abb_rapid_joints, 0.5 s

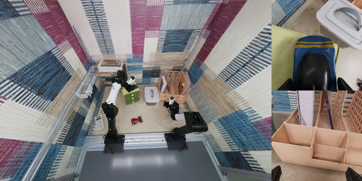R joints -2 86 15 53 3 -2, 370 -325 98, 95 -7 -32, -6 -100 4, 91. L joints -14 119 135 -74 26 33, 457 119 276, 33 -54 -78, -81 -58 6, 65. Camera -118 75 925, 63 0 -78, -3 -100 -2
T_ROB_R: MoveAbsJ [-1.8,85.6,15.3,52.9,2.6,-1.6], vmax, fine, tool0;
T_ROB_R: g_MoveTo 90.6;
T_ROB_L: MoveAbsJ [-13.9,119.5,134.8,-74.4,25.7,32.8], vmax, fine, tool0;
T_ROB_L: g_MoveTo 65.1;

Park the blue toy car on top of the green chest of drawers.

T_ROB_L: MoveAbsJ [-13.8,118.9,128.6,-64.8,23.9,30.8], vmax, fine, tool0;
T_ROB_L: g_MoveTo 60.4;
